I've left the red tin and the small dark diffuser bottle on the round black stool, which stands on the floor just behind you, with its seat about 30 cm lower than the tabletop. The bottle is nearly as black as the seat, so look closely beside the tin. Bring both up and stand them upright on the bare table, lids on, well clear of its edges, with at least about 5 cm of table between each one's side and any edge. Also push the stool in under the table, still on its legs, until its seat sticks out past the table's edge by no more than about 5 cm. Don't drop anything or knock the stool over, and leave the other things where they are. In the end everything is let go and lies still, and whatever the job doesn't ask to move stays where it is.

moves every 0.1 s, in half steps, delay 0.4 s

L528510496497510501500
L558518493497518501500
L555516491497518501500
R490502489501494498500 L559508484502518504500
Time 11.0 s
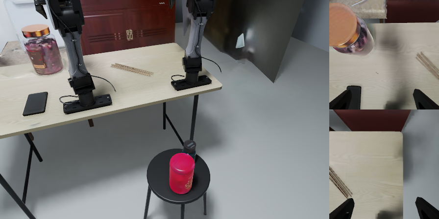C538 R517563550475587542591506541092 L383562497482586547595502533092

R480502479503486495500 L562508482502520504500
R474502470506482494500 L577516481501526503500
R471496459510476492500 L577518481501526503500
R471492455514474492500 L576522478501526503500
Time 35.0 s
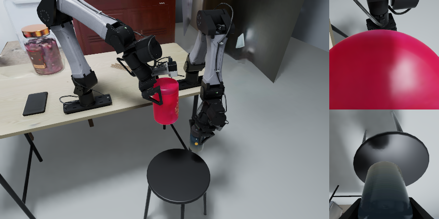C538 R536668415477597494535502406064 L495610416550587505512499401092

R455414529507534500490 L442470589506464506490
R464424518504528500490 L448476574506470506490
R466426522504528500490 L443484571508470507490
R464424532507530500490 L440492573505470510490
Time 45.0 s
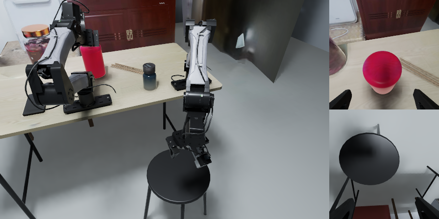C538 R519652374493600505411497454091 L411587489489548587599502511092

R555550456498504485500
R549544464497504486500
R545536468497504486500
R543532472498504487500
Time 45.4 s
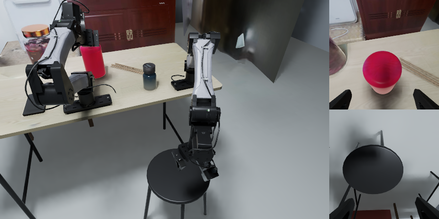C538 R525659367497600505411500454091 L411587489489548587599502511092

R540530473497502489500
R538528479497502489500
R537528485500502488500
R537528480499502490500
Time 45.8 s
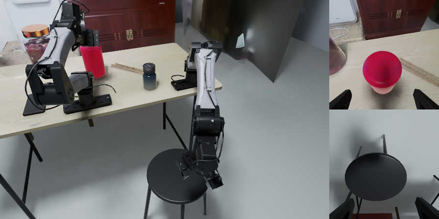C538 R528664363499600504411501454091 L411588489489548587599502511092

R536528479497502489500
R535526484499502490500
R533520487499502490500
R531518488499502490500
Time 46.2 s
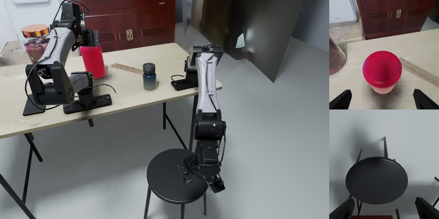C538 R530666361500600503411502454091 L411588489489549587599502511092

R528516491499502490500
R528516491499502490500
R528516491501502491500
R523514493500502493500
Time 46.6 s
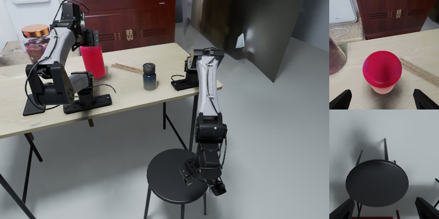C538 R530668360501600503411502454091 L411588489489549587599502511092

R516508496
R507502500
hold
hold
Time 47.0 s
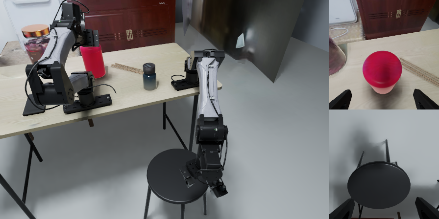C538 R533669359504600503411505454091 L411588489489549587599502511092

hold
hold
hold
R504520493
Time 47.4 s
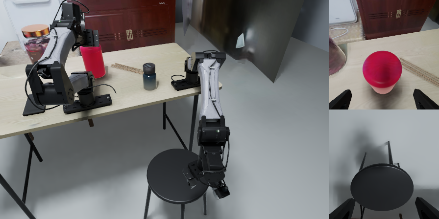C538 R534669359505600503411506455091 L411588489489549587599502511092

R512540484499500497500
R517566480
R526580480499500495500
R524562484
R521560485
R517562480495500497500
R514568476492500498500
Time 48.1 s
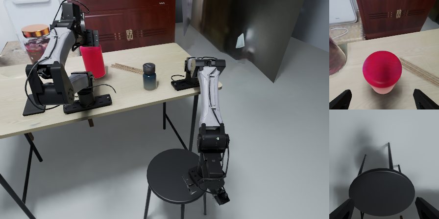C538 R535679357506600503411507456091 L411588489489549587599502511092

R509582489
R507586500
R504584498
R502582497
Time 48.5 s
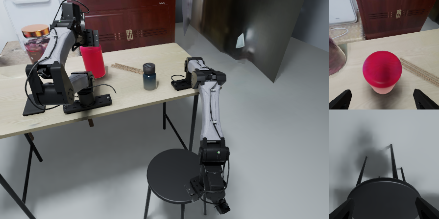C538 R538690355508600502411508456091 L411588489489548587599502511092

R500580496
R500566496
R494560506
R490554517
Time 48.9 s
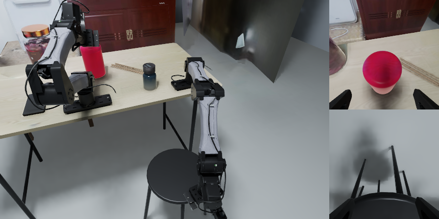C538 R538705357508600503411508456091 L411588489489548587599502511092

R486538520
R484532530
R480520541
R473506537
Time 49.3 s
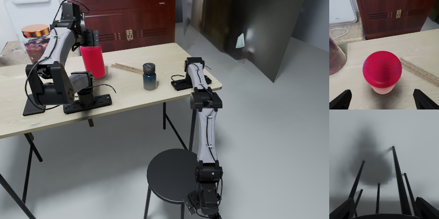C538 R538716358508600503411508456091 L411588489489548587599502511092

R468488534498498499500
R461482553506502501500
R451484578516504505500
R444490597525504508500
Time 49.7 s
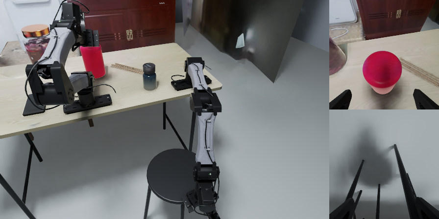C538 R537722363508600500412507454091 L411588489489548587599502511092

R439496617533504511500
R435500636538504514500
R431502650542502516500
R439502636540502515500
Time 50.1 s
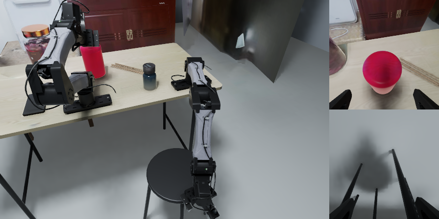C538 R535719365510599495412506453091 L411588489489548587599502511092

R436504641541502518500
R436504648543500519500
R444500632539500517500
R440498642541500518500
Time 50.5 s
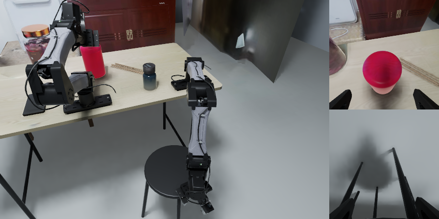C538 R531719372509600498411508454091 L411588489489548587599502511092

R436498648543500519500
R446496636539498517500
R440496646544498517500
R438494654545498518500
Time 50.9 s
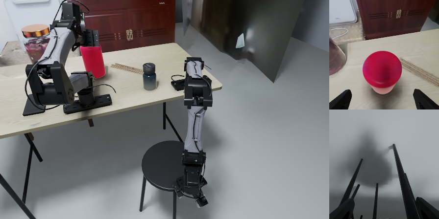C538 R526720380507600503411508455091 L411588489489548587599502511092

R447492639541498518500
R443490645543498519500
R442488652544498517500
R452486634540498515500
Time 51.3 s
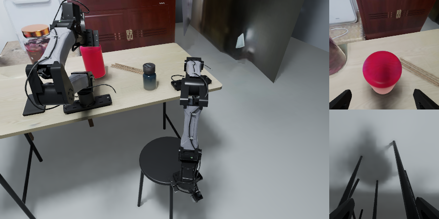C538 R522720388505600508410508456091 L411588489489548587599502511092

R447484643542498516500
R445482649544496517500
R445480658545496515500
R453480640543496514500
